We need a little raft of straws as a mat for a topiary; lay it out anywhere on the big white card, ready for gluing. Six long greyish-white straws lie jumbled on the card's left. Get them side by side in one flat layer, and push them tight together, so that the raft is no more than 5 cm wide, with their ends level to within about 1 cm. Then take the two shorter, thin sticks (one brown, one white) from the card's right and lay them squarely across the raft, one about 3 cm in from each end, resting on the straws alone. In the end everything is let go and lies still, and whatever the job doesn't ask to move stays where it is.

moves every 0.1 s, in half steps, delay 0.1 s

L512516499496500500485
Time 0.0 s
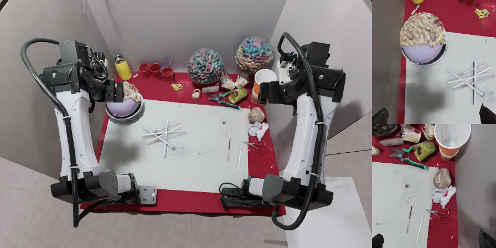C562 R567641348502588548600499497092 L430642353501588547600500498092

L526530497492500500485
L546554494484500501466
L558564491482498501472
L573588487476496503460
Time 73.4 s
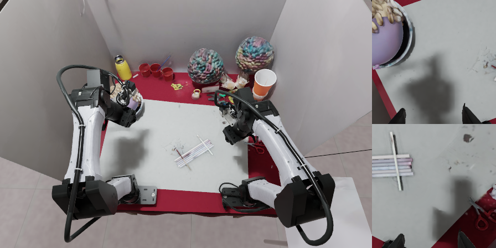C562 R540685331491598516586500551050 L441667346517593533590499456056

R492474504508492506500
R494476506508496504500
R494476508508498504500
R494476508508498504500
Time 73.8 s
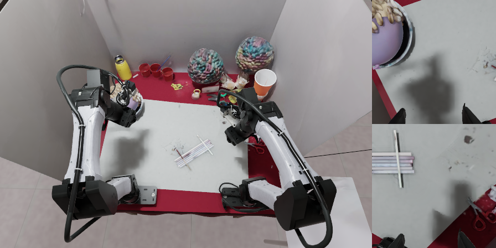C562 R540684331489598517584500555050 L441667346517593533590499456056

R496480506508498504500
R498488502506500502500
R498492500
hold
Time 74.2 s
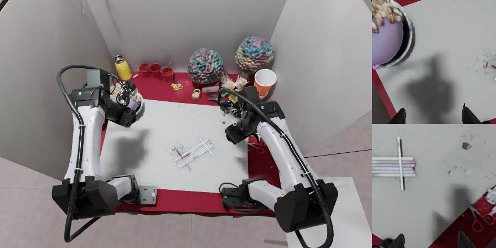C562 R540682332487597520583500555050 L441667346517593533590499456056

hold
hold
hold
hold
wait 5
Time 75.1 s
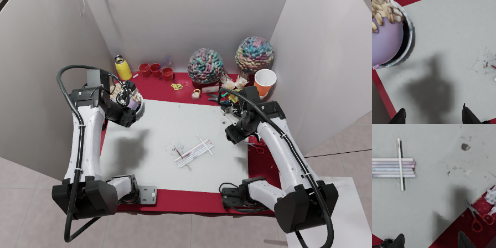C562 R540681332487597520584500555050 L441667346517593533590499456056

hold
hold
hold
hold
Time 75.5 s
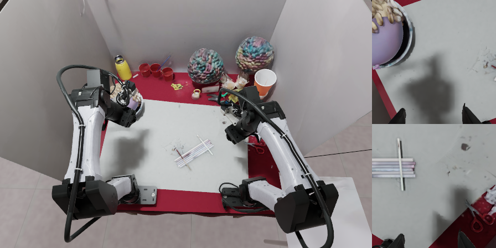C562 R540681332487597520584500555050 L441667346517593533590499456056

done
